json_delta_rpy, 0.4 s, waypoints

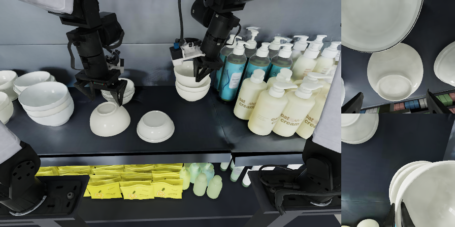R 326 -93 114, 10 25 -96, 98 17 14, 6. L 250 191 88, 1 -1 -100, -31 -95 1, 87. Camera -168 11 393, 75 -3 -66, -3 -100 0

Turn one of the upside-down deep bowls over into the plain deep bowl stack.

{"right": {"position": {"x": -5.5, "y": -5.2, "z": -17.5}, "rotation": {"roll": 0.2, "pitch": 0.1, "yaw": 0.0}, "grip": 0.00}, "left": {"position": {"x": -8.6, "y": 4.0, "z": -21.1}, "rotation": {"roll": 1.1, "pitch": 2.1, "yaw": -1.5}}}
